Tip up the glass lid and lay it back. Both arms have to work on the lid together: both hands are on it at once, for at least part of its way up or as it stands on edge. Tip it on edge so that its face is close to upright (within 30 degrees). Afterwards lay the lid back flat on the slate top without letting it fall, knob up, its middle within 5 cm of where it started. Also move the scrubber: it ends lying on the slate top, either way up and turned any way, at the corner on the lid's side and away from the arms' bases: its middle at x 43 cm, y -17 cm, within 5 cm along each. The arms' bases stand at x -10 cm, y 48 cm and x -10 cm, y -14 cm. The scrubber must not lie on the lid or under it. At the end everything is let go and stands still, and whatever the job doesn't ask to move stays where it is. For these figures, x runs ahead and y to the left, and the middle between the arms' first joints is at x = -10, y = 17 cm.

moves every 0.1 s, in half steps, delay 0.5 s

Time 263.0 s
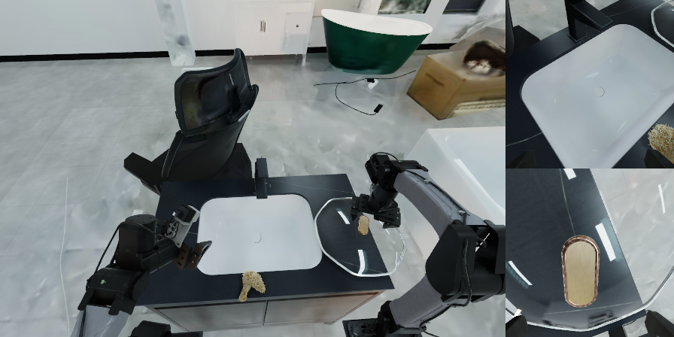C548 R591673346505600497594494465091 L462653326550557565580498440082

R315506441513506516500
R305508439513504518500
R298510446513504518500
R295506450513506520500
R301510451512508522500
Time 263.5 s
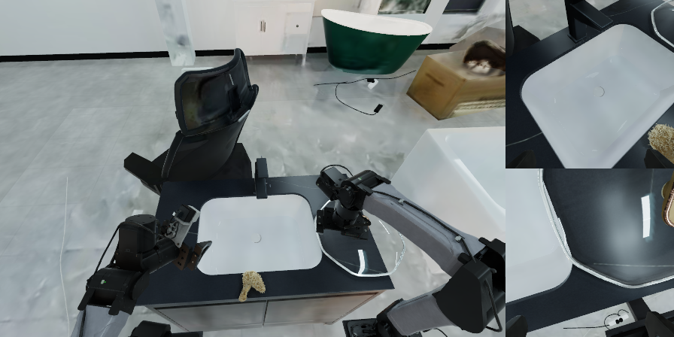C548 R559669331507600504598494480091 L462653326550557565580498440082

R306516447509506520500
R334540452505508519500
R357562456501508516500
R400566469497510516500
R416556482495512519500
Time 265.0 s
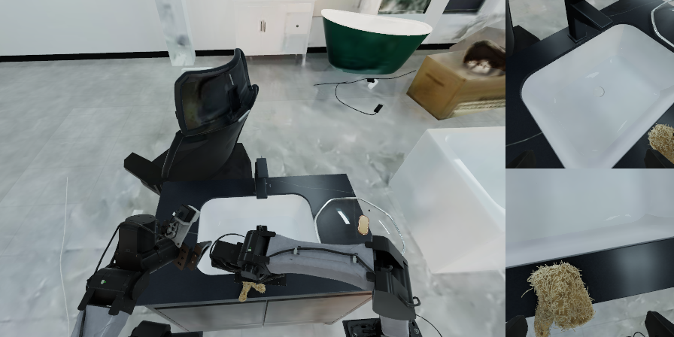C548 R504680307508597521599493492091 L462653326550557565580498440082

R493500495
hold
hold
hold
hold
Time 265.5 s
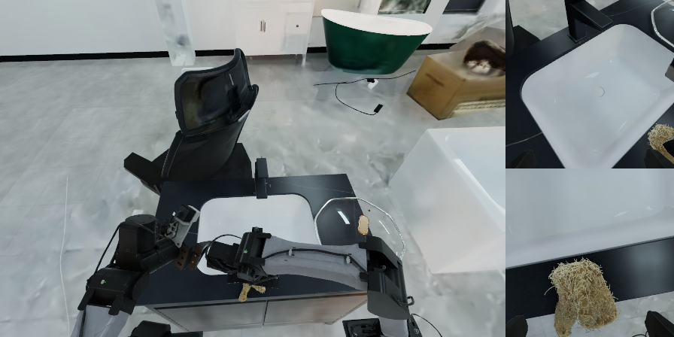C548 R499682307502598519599500490091 L462653326550557565580498440082

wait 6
R504508503
R504518503500498498500
R505542505500496500500
R505566505500494498500
R510582504498494498500
R505582505
R501572506
R499564504
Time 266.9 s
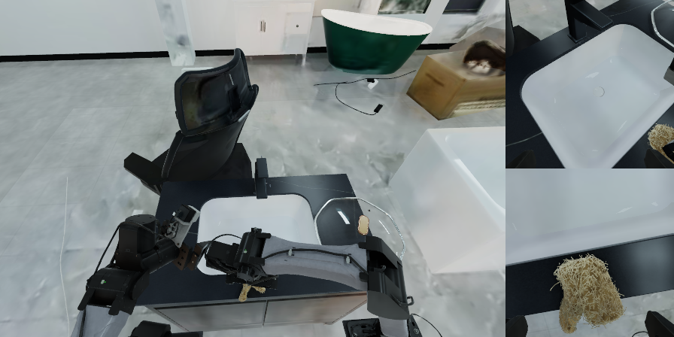C548 R498682306500598518599502490091 L462653326550557565580498440082

R499548504
R504538503
R506526503
R510520502
R512518500
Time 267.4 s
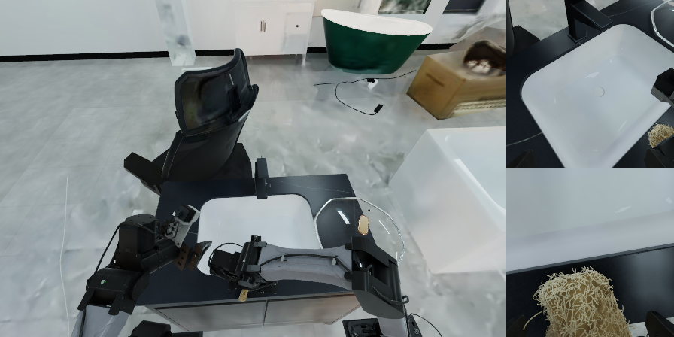C548 R498696306501598517600500492091 L462653326550557565580498440082

R514518500
R516518499
R516518499
R514514500
R506506501
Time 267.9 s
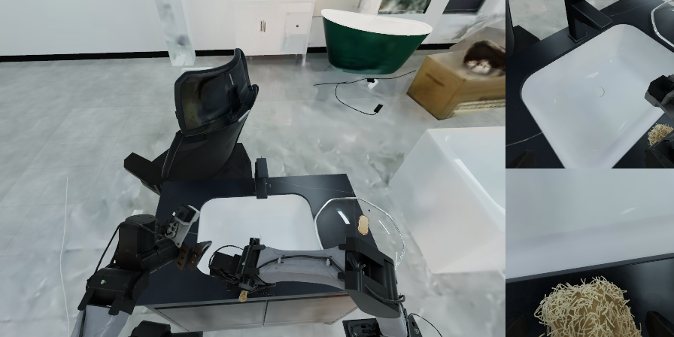C548 R497698306499598518600503492091 L462653326550557565580498440082

R502502502
R504502503
R504502503
hold
hold
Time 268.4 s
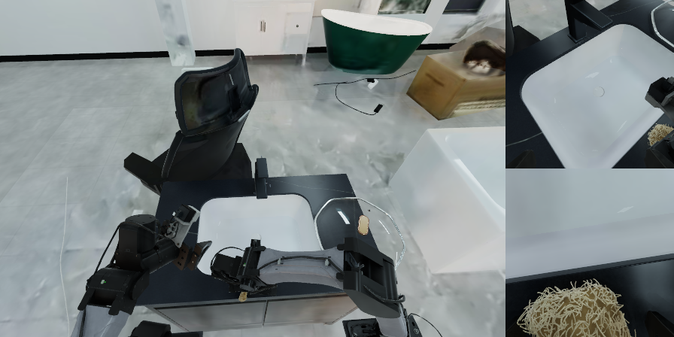C548 R498700306500598517600501493091 L462653326550557565580498440082

hold
hold
R500498500502500500495
R500498500502500500495
R500498500500500500492
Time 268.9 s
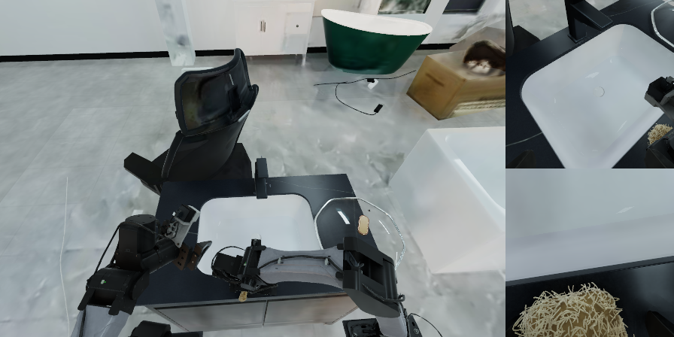C548 R499701306500599517600501493091 L462653326550557565580498440082

R500498500500500500492
R500498500502500500492
R500498500502500500492
R500498500500500500492
R500498500500500500492
R500498500500500500492
R500498500500500500492
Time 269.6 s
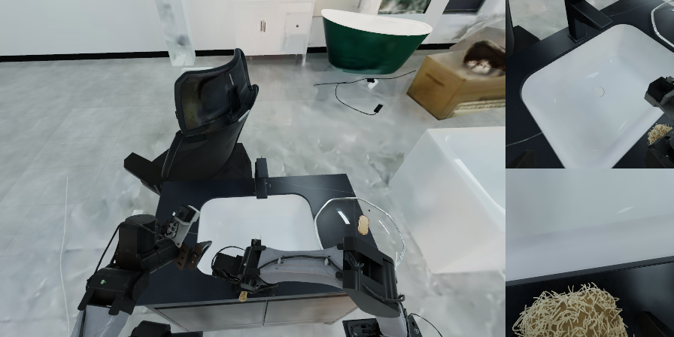C548 R499701306500599517600501493078 L462653326550557565580498440082

R500498500500500500492
R500498500500500500492
R500498500500500500495
R500498500500500500506
hold
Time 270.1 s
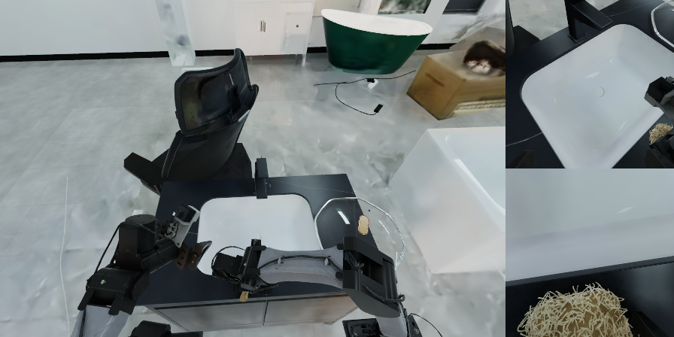C548 R499701306500599517600501493069 L462653326550557565580498440082

hold
R502486502
R502476502
R510444512502500500500
R519414521
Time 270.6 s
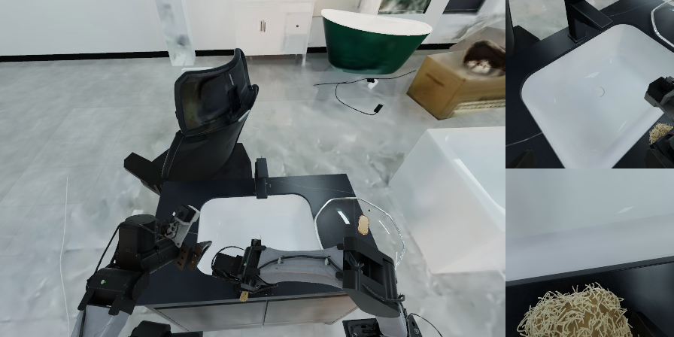C548 R499701306500599517600501493068 L462653326550557565580498440082

R538382549508502503500
R557362572511504508500
R580366594517504509500
R594380605519504507500
R609412613524502504500
R622440618524500500500
R628468623526500500500
R616478633530498505500
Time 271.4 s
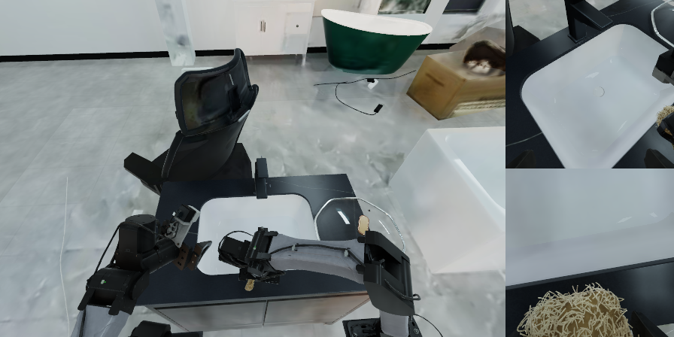C548 R505688313500598518599502490068 L462653326550557565580498440082

R606482641535498510500
R599480646538496513500
R595476650540494515500
R590474651540494515500
R586470654542492517500
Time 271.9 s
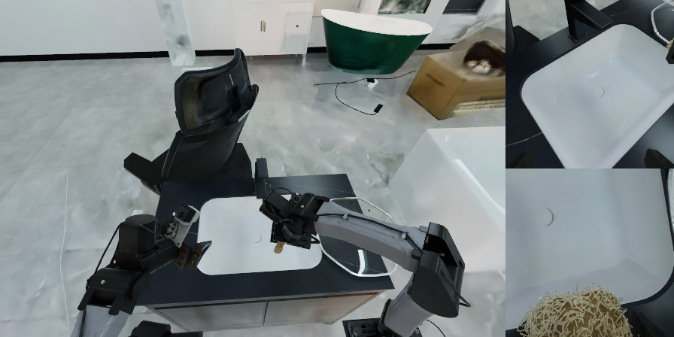C548 R529676335499597526598506482068 L462653326550557565580498440082

R584470654542492517500
R584480654540492515500
R586492654536492514500
R582498656535490512500
R578490663536490512500
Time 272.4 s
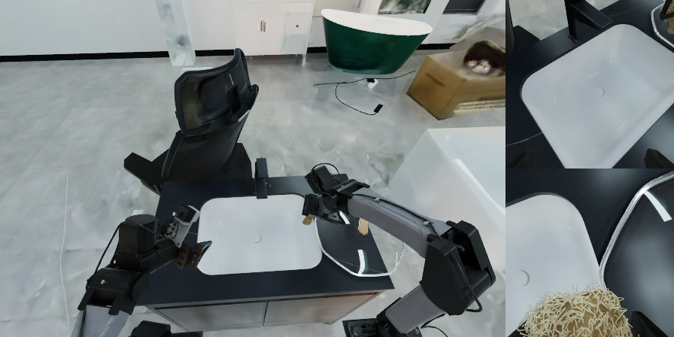C548 R555679360499592539596511476068 L462653326550557565580498440082

R567490657535488510500
R559500646531486507500
R541520616526486504500
R530534598524488504500
R512532573522488504500
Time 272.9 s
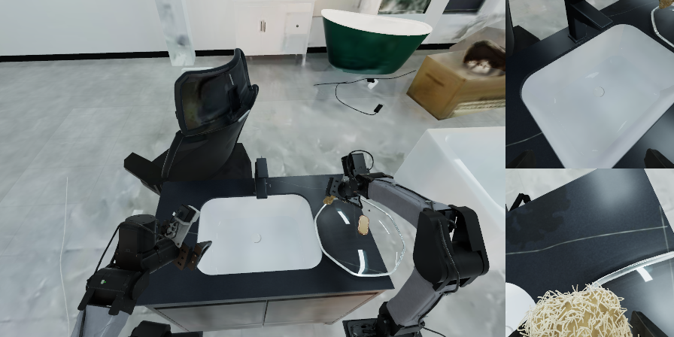C548 R579684383496587549594519473068 L462653326550557565580498440082

R504520563524490504500
R497496556526492504500
R496488548524494504500
R498490538518496503500
R497490532516496503500
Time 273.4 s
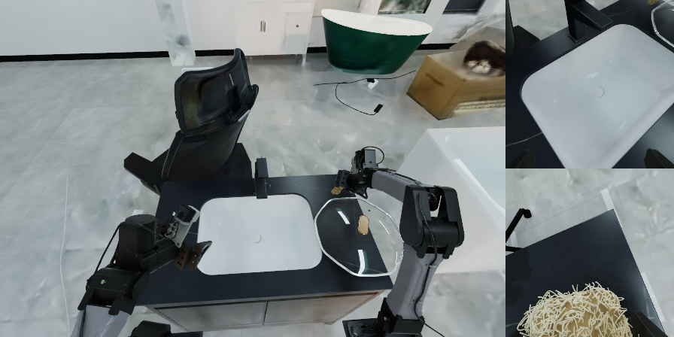C548 R592696400493585552594523475068 L462653326550557565580498440082

R497490528514496502500
R498490526514496502500
R498490526512496502500
R498490526512496502500
R498490522512496502500
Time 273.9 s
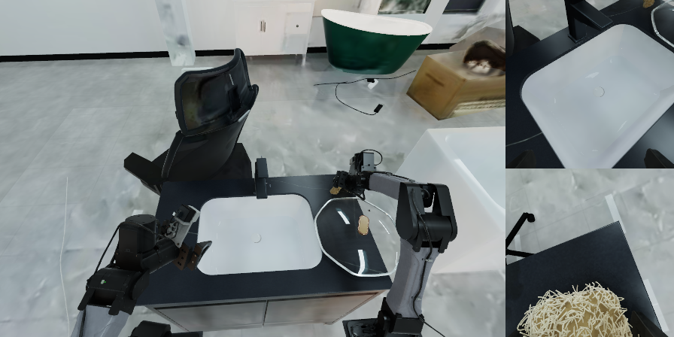C548 R592699404492583556594524478068 L462653326550557565580498440082

R499490518510498502500
R500492512506498501500
R499494506
R499496504
R500496502
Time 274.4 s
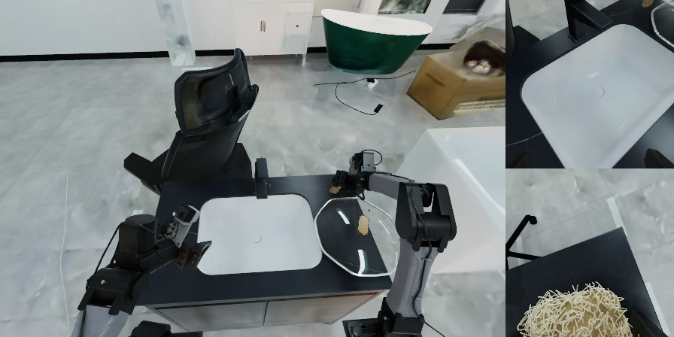C548 R592699405491581558595526480068 L462653326550557565580498440082

R500496502
R502496502
R502496502
R500496502
R500496502
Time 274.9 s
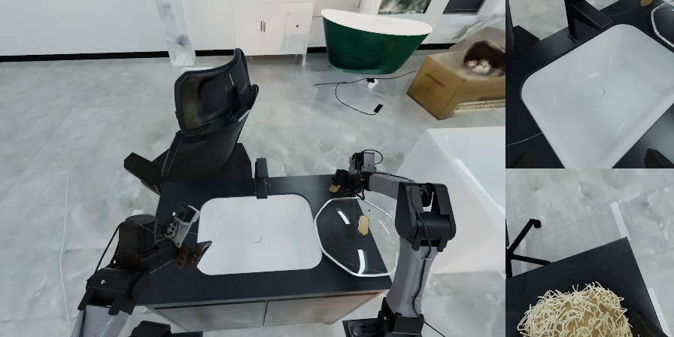C548 R592698407490579560595527481068 L462653326550557565580498440082

R502496502
R502496502
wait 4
R500500498500500500524
R500500498500500500524
R500494498500500500514
R498486498
R499462494
R498436489
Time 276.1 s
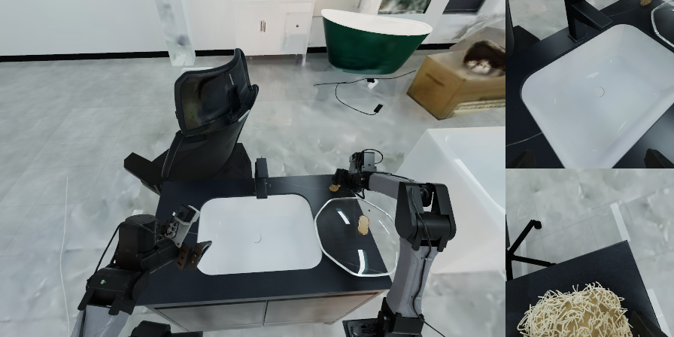C548 R592698407490579560595527481073 L462653326550557565580498440082

R496400473
R497364459
R494338436
R493332420
R493372420
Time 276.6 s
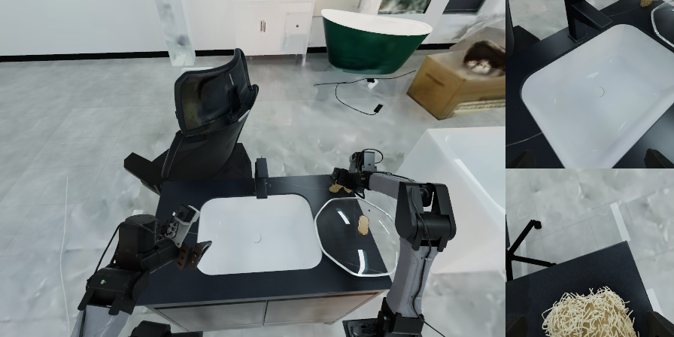C548 R592698407490579560595527481091 L462653326550557565580498440082

R494418426
R495470444490502500500
R497498459488502500500
R497500469492502501500
R496496477
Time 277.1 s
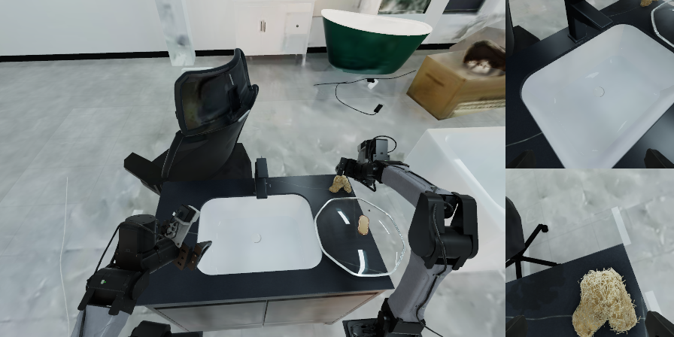C548 R592670399490576564595527483091 L462653326550557565580498440082

R497492479
R497492479
R497490481
R498494486
R498502489
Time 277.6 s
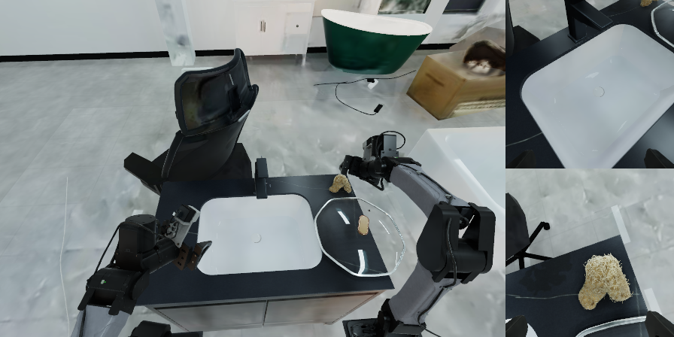C548 R591668395489578561595527482091 L462653326550557565580498440082

R499510494
R498510498
hold
hold
hold
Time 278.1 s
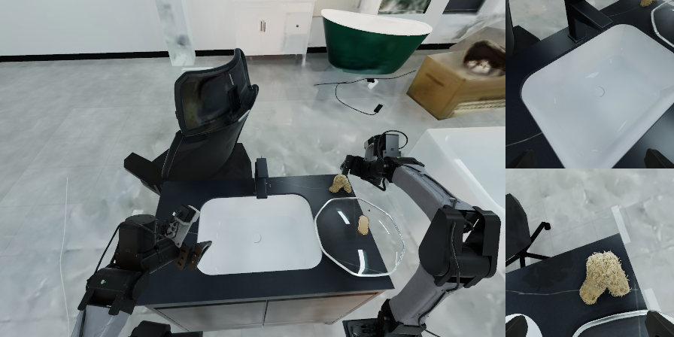C548 R591665393489578561595527482091 L462653326550557565580498440082

hold
hold
hold
hold
hold
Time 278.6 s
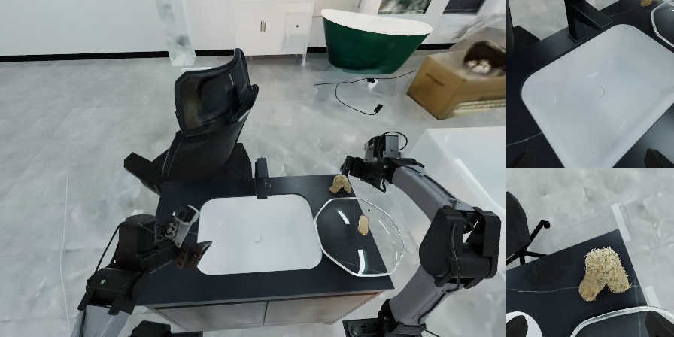C548 R591666392489579560594527481091 L462653326550557565580498440082

hold
hold
hold
hold
hold
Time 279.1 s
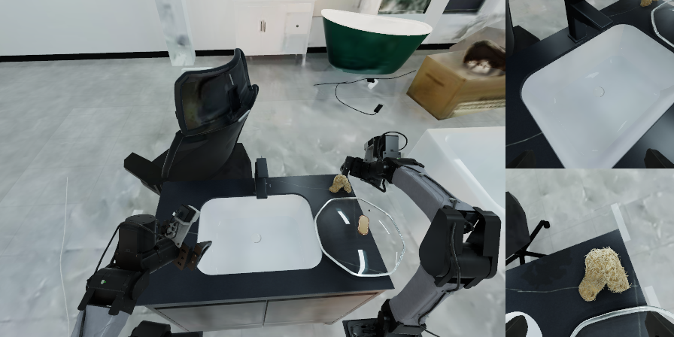C548 R591666392489579560594527481091 L462653326550557565580498440082

done
